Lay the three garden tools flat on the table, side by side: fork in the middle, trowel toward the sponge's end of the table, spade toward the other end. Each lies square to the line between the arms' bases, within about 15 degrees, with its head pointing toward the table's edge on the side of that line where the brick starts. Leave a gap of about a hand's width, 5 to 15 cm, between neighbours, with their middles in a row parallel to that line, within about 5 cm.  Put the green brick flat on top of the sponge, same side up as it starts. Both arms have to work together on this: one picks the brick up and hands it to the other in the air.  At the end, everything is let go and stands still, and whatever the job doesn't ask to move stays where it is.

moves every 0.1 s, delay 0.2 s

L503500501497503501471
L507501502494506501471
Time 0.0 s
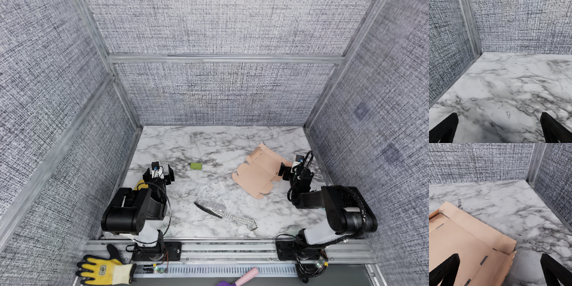C551 R603702378519535592598497481093 L430697368473519594596507526093

L516499505488515503485
L522497509482522504500
L528498513477528505500
L534506511471532505500
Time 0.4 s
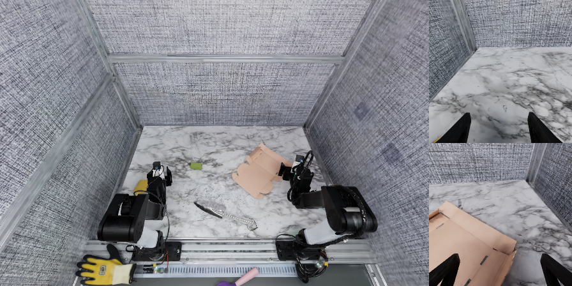C551 R603702378519535592598497481093 L432698368480525595598510518064

L538517506466534506500
L539521501464535507500
L539518498465535508500
L537519496466535509500
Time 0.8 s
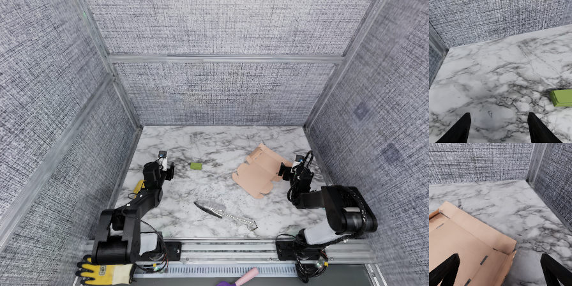C551 R603702378519535592598497481093 L440695374504545589598516488064

L537519494467535511500
L537517492469535513500
L539514492470537517500
L538513491471537520500
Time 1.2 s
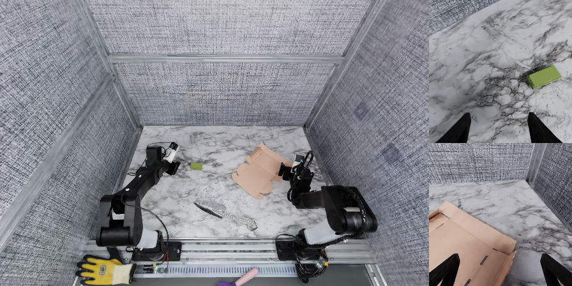C551 R603702378519535592598497481093 L449698378523571566587516453064

L535512490473537524500
L530513488474537527500
L525514487477536531500
L521513488478536533500
